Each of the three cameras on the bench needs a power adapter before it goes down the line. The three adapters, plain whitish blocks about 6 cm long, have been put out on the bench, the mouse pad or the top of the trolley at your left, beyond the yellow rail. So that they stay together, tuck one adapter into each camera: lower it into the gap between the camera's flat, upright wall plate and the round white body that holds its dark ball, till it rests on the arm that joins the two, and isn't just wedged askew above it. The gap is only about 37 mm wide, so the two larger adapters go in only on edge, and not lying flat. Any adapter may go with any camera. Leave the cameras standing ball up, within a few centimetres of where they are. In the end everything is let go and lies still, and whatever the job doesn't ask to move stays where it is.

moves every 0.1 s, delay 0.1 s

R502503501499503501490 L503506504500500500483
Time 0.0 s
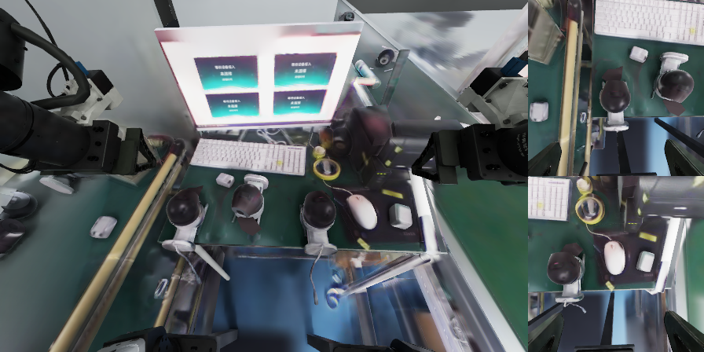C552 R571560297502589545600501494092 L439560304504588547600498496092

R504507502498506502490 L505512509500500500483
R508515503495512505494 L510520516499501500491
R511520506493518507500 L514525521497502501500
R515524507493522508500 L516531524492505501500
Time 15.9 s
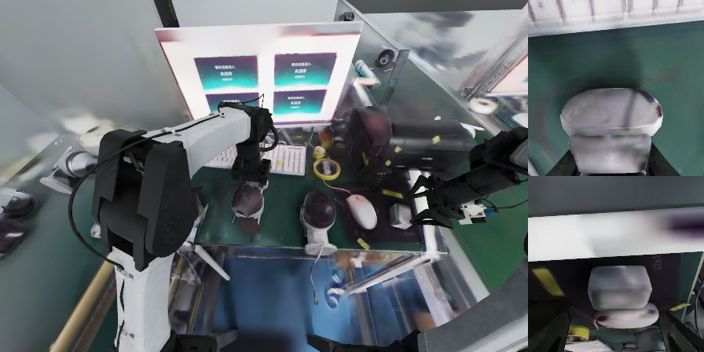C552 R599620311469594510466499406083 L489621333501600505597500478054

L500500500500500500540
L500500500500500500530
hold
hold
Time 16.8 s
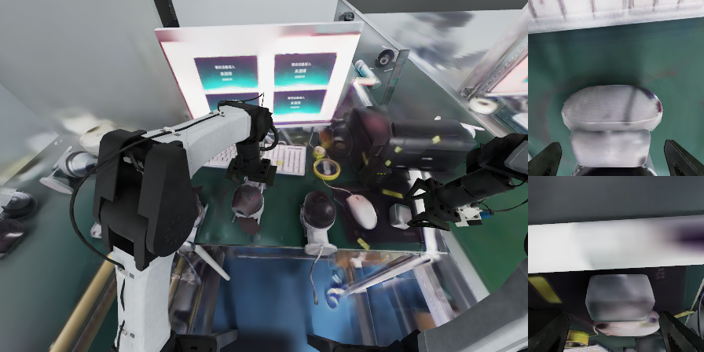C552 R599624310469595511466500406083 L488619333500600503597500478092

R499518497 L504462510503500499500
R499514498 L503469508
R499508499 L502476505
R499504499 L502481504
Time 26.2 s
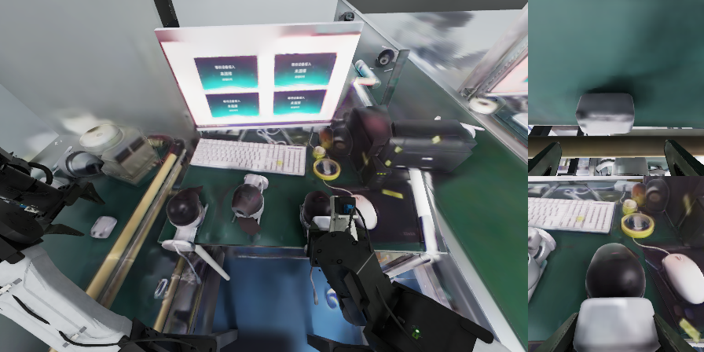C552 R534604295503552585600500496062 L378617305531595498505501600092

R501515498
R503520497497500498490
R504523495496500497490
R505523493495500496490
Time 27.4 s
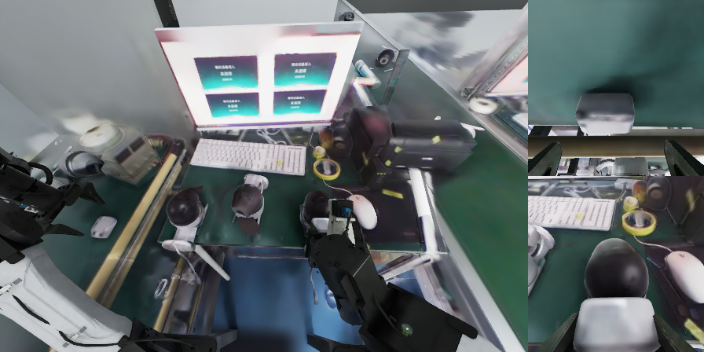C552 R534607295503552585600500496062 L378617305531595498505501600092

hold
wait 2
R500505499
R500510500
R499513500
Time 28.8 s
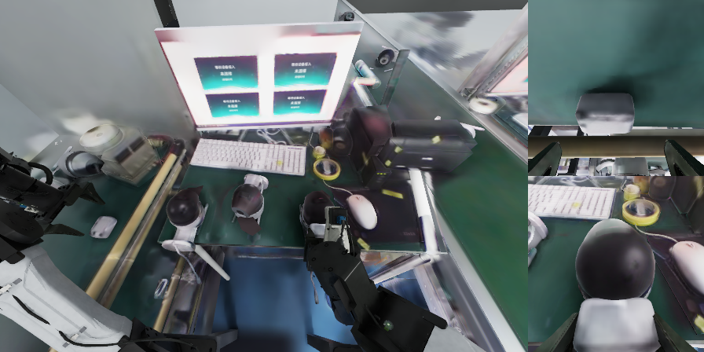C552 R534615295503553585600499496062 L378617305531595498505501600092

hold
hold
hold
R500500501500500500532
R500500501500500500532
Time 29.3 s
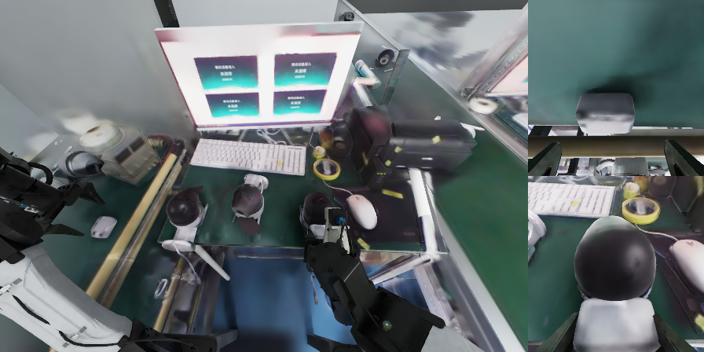C552 R534616295504553585600499496064 L378617305531595498505501600092

R500500500500500500525
hold
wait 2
R499492501 L500510496500504500500
R499484502 L499520492500507500500
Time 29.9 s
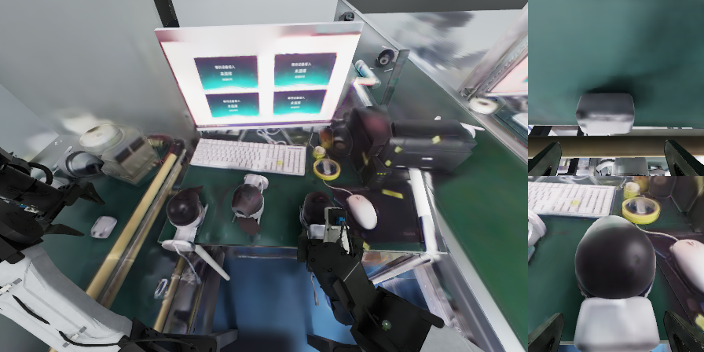C552 R534616295504553585600499496091 L378617305531595498505501600092

R498468505 L501526491499506499500
R493453510504500503500 L503524492499505499500
R492449513506500505500 L503521494499503499500
R494458510505500504500 L504518495
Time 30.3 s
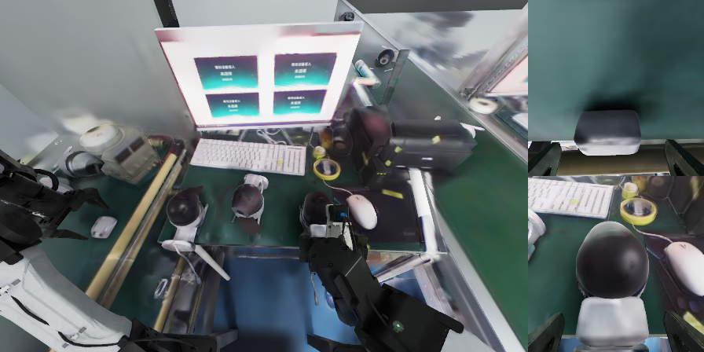C552 R534611294505555583600497497091 L377623304531595498509500600092

R497465507503500502500 L503513495
R497469506503500502500 L503509495
R497470507503500502500 L503508495
R498472506503500502500 L503508496
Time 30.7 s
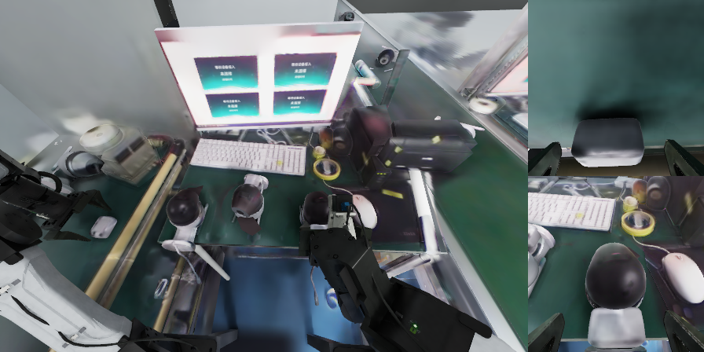C552 R533604295504555584600497497091 L377625304531595498510499600092

R498474506503500502500 L503508496
R498475505503500502500 L503508496
R499475505503500502500 L503506496
R499474505503500502500 L501504497
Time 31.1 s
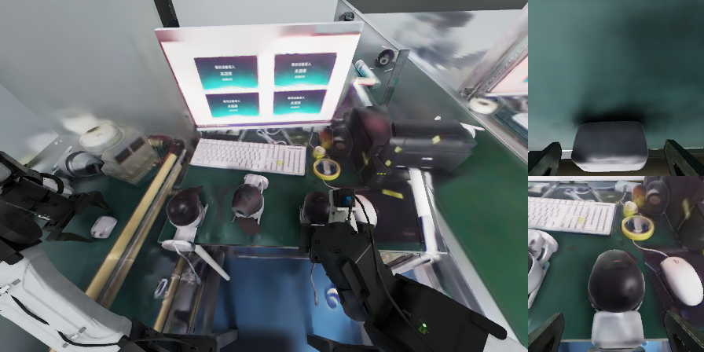C552 R533601296504555584600498497091 L378626303531595497510500599092

R499477505503500502500 L500501499
R499480505503500502500
R499483504503500502500
R499483504503500502500
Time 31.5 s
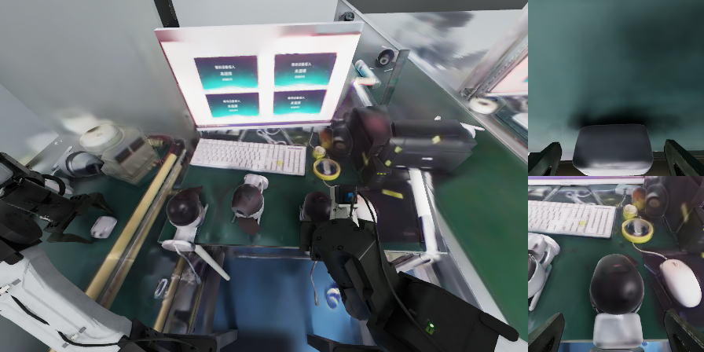C552 R533599296504555584600498497091 L378626303532595496511501599092

R499483504503500502500
R499483504503500502500
R500487503
R500493501
R500498500
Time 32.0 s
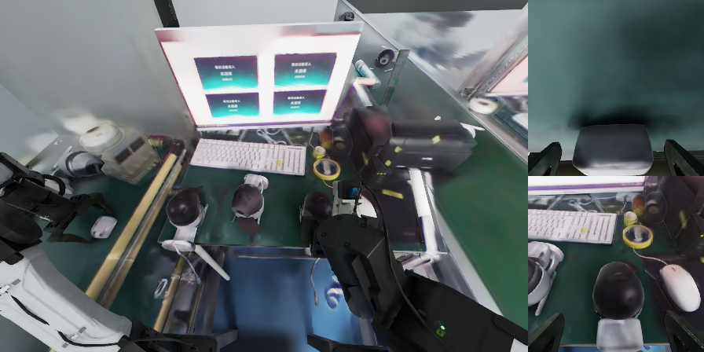C552 R533595297503553585600500496091 L378626303531595496511501599092

hold
hold
L500500500500500500460
L500500500500500501460
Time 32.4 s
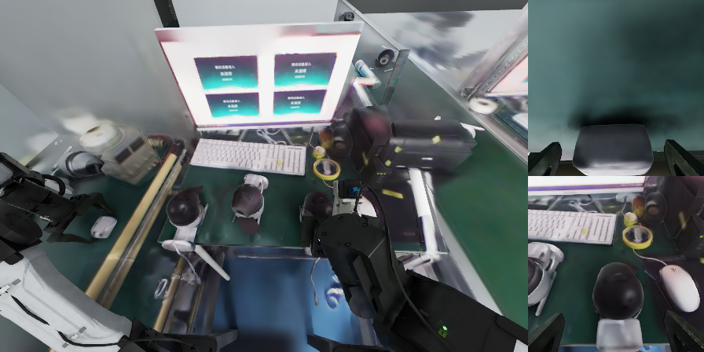C552 R533594297503553585600500497091 L378626303531595496511501599082

L500500500500500501460
L501500500500500500460
L501500500500500500460
L500500500500500500460
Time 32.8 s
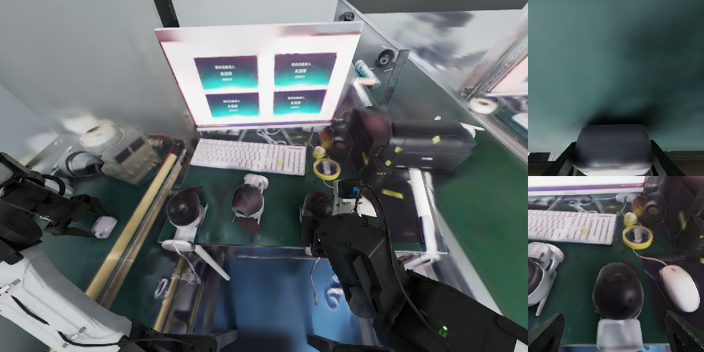C552 R533594297503553585600500497091 L378627303531595496511501599059

L499488501501502502490
L497477503503505505490
L502470504507511510490
L506462503511516514490
L514457501514519517490
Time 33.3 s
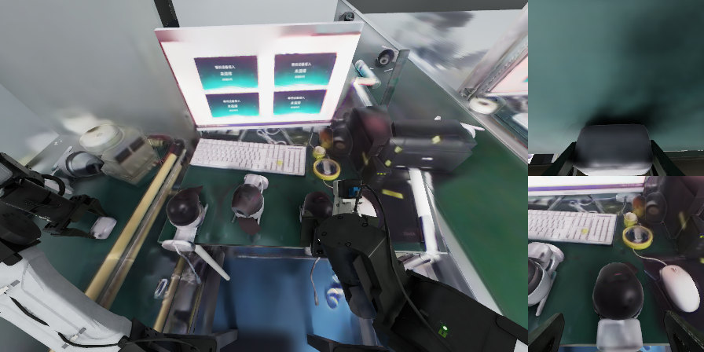C552 R533594297503553585600500497091 L378626302528596496515499599059

L521456503515521517490
L526461502515521516490
L528466500515521515490
L530469498515521514490
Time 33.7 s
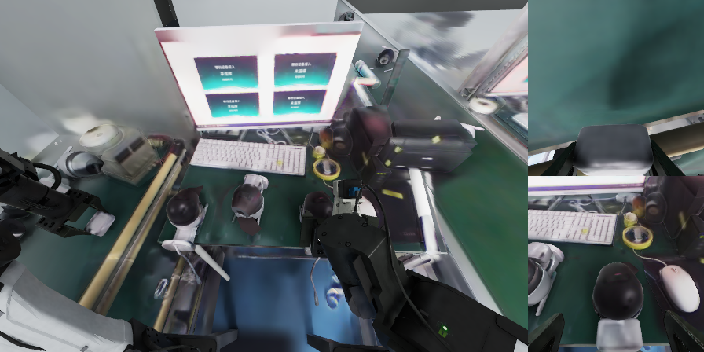C552 R533594297503553585600500497091 L384617302511599507534489593059

L531469498515521514490
L532471499516521513490
L533472499516521513490
L535474499516522513490
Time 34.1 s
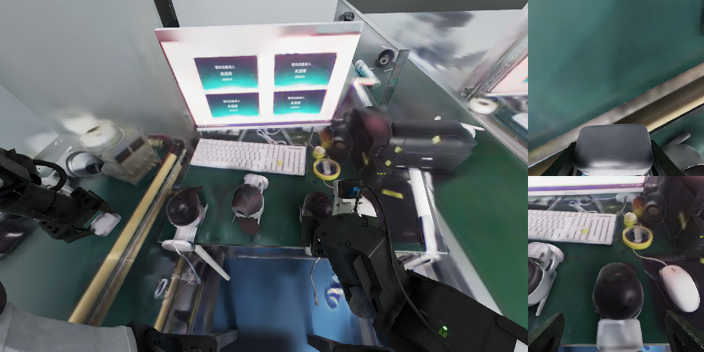C552 R533594297503553585600500497091 L392611300499598521553483583059

L538475500517522512490
L540477500518522511490
L541478500518523511490
L542480500517523511490
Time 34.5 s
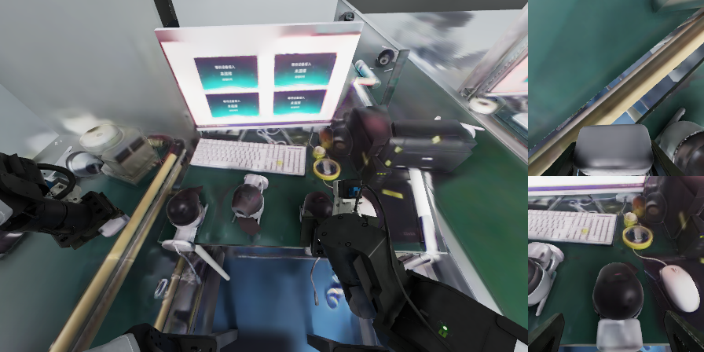C552 R533594297503553585600500497091 L402607298490593536571481568059

L542481501517523511490
L543483501517523511490
L543484501517523511490
L543485500516523511490
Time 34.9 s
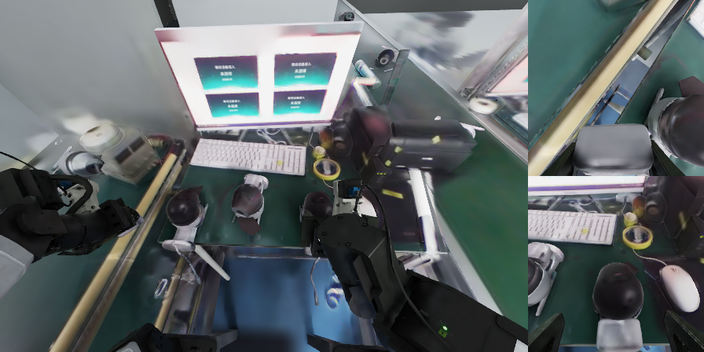C552 R533594297503553585600500497092 L414604297487584553586483549059

L542486500516523511490
L542488500517522510490
L541489500517522510490
L530491500511517506490
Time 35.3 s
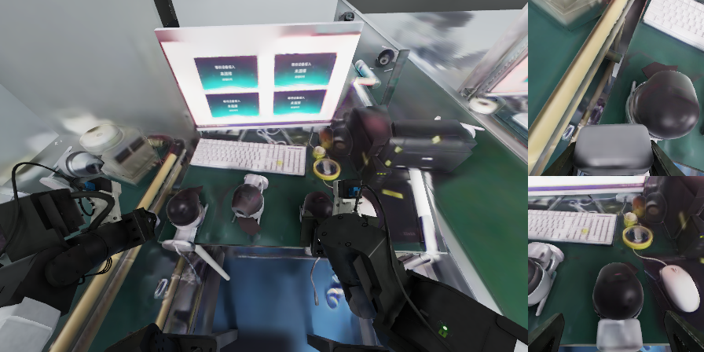C552 R533594297503553585600500497092 L426602296489572568596489527059

L527492501510516506490
L527493502511515506490
L529495500511516505490
L520492500509511504490
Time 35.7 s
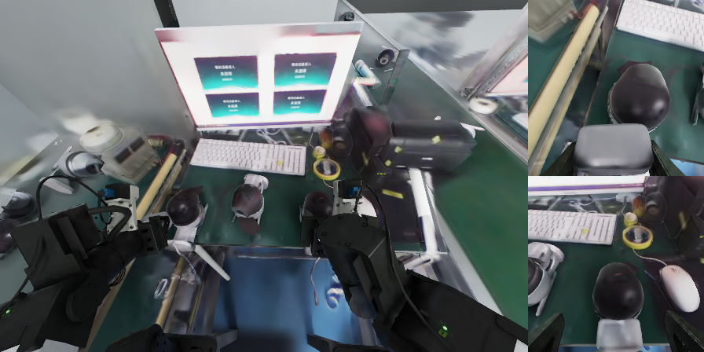C552 R533594297503553585600500497092 L433602296494565576599494513059

L515495501507509503490
L514498503507508502490
L513502502505508501490
L513501502505508501490
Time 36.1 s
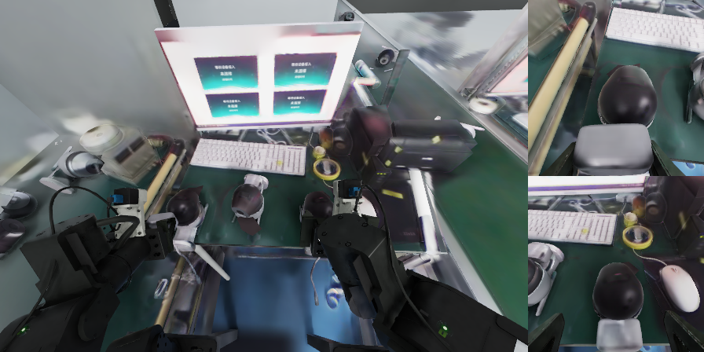C552 R533594297503553585600500497092 L436603296496559580600498507059

L513499502506508501490
L514498502506508501490
L514498502505508501490
L512496502504507501490
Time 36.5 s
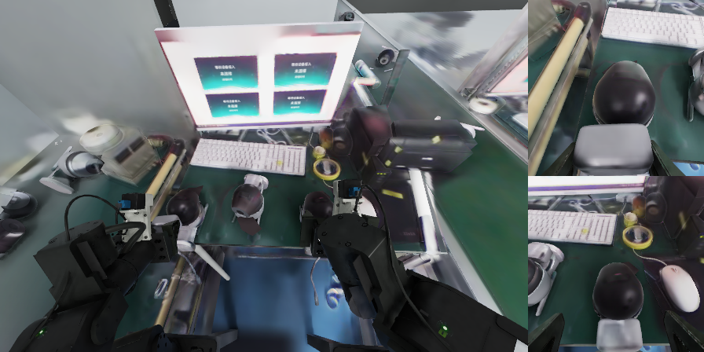C552 R533594297503553585600500497092 L437606296498557582600499503059

L510494502504506500490
L509491502504506500490
L508491502504505500490
L508491502504505500490
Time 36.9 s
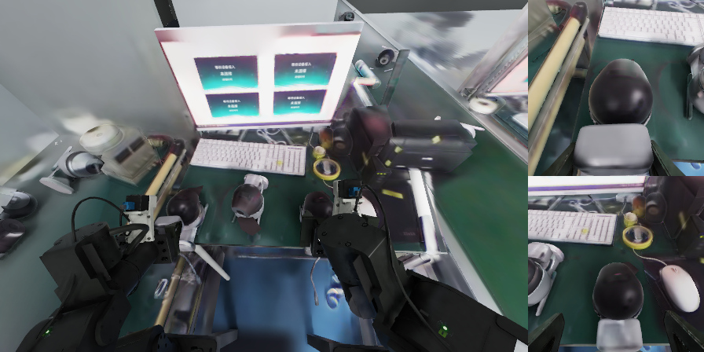C552 R533594297503553585600500497092 L438607296499557582600500502059

L508491502504505499490
L507493502503504499490
L505495501502503499490
L503496501
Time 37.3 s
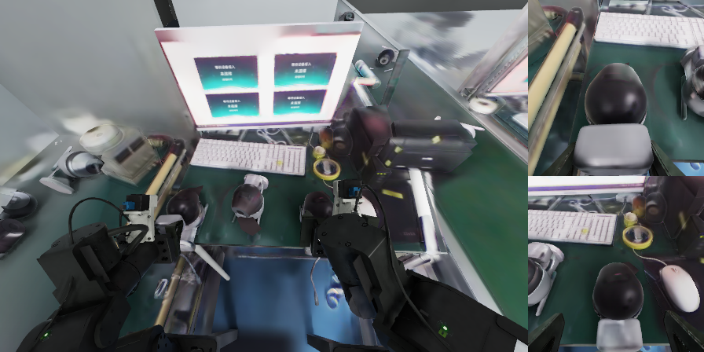C552 R533594297503553585600500497092 L440606296501555584600500499059

L501497501
L500498501
L500498501
hold
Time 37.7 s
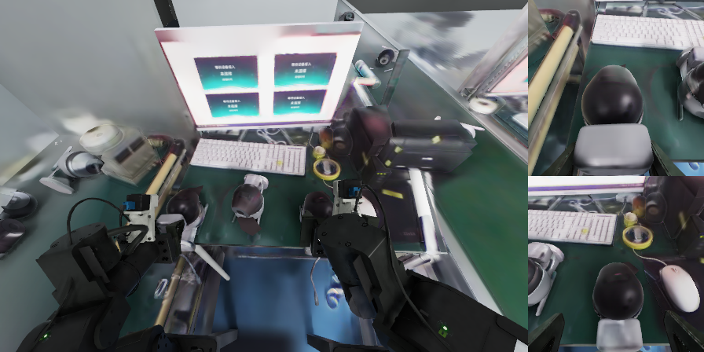C552 R533594297503553585600500497092 L440605297503554584600499497059

hold
L499498500
L499498500
L499498501
L499498500
L499498500
L498498501
L498498501
L499498500
L499499500
L499499500
L499499500
L498502500
L498505499500501500490
L498508499
L499511498
L500516496498503500490
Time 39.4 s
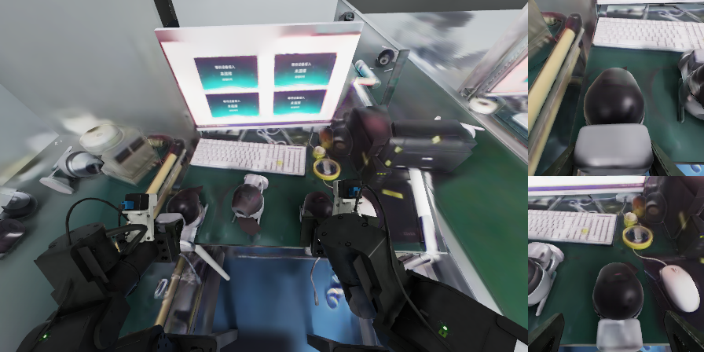C552 R533594297503553585600500497092 L440604297502553585600500498059

L501520495497504500490
L502520495497504499490
L504518495497504499490
L504517495497503499490
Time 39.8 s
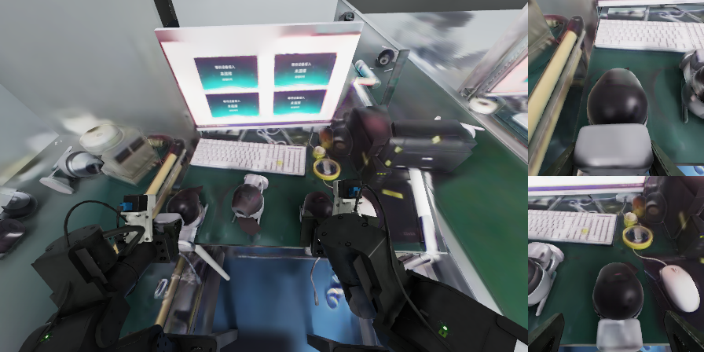C552 R533594297503553585600500497092 L439605297502552586600501497059

L504517495497503499490
L503516496497502499490
L503515496497502499490
L503511497497502499490
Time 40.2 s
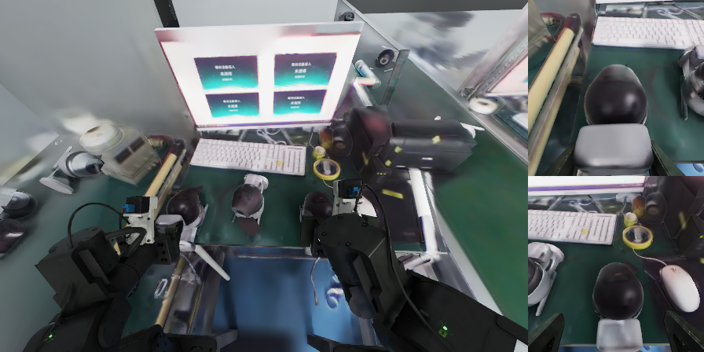C552 R533594297503553585600500497092 L439607297503552585600501496059

L502507498
L501504499
L500503499
hold
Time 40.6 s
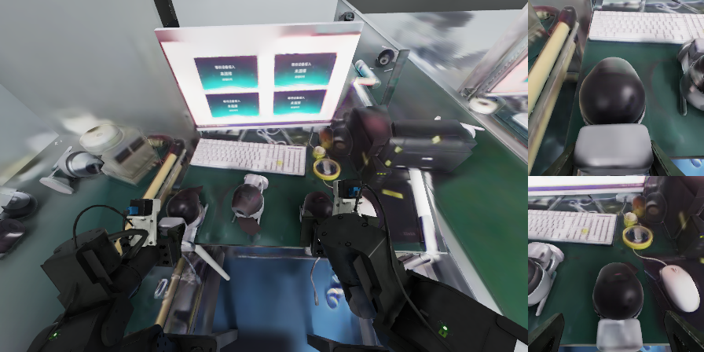C552 R533594297503553585600500497092 L440609296505554584600500494059

hold
hold
L500505500
L500510500
L500513500
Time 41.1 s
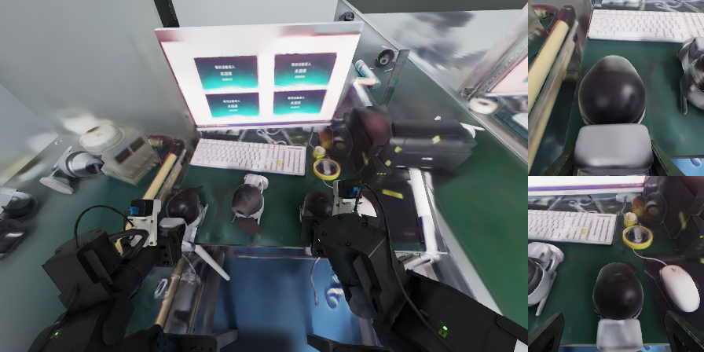C552 R533594297503553585600500497092 L440610296505554584600500494059

L500512499
L500508500
L500506500
L500506501
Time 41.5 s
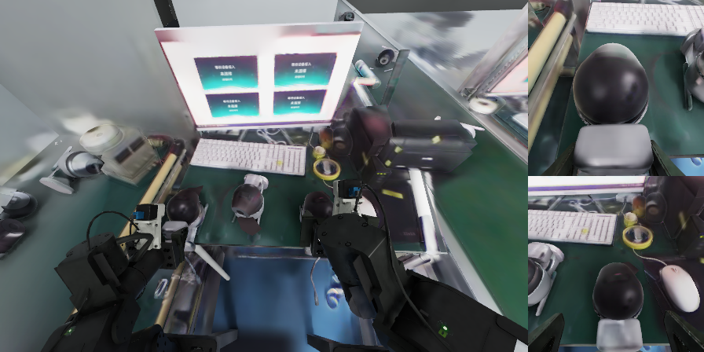C552 R533594297503553585600500497092 L440614296505554584600500494059

L500508500
L500508500
L500506500
L500502501
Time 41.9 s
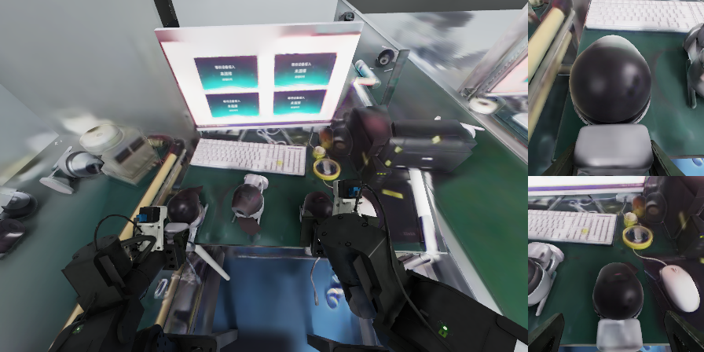C552 R533594297503553585600500497092 L440617296505554584600500494059

hold
hold
hold
hold
hold
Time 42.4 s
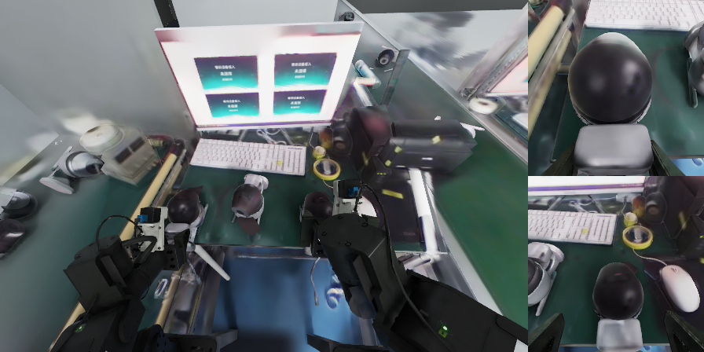C552 R533594297503553585600500497092 L440617296505554584600500494059

hold
L499499500500499500535
L499499500500499500535
L499499500500499500526
